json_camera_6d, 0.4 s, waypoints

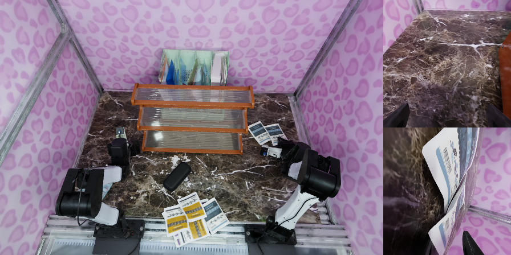R 437 75 1065, -1 -50 87, -1 -87 -50, 36. L -322 71 1030, -22 -42 88, 97 -14 18, 90. Camera 973, -1 -53 -85
{"right": {"position": [0.437, 0.075, 1.065], "rotation": [-1.000, 0.011, 0.000, -0.010, -0.868, -0.496], "gripper": 0.036}, "left": {"position": [-0.322, 0.071, 1.030], "rotation": [-0.045, -0.896, -0.441, 0.975, -0.136, 0.176], "gripper": 0.090}}

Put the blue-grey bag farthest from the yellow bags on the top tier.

{"right": {"position": [0.435, 0.072, 1.061], "rotation": [-1.000, 0.008, -0.007, -0.004, -0.877, -0.481], "gripper": 0.000}, "left": {"position": [-0.322, 0.071, 1.030], "rotation": [-0.045, -0.896, -0.441, 0.975, -0.136, 0.177], "gripper": 0.090}}
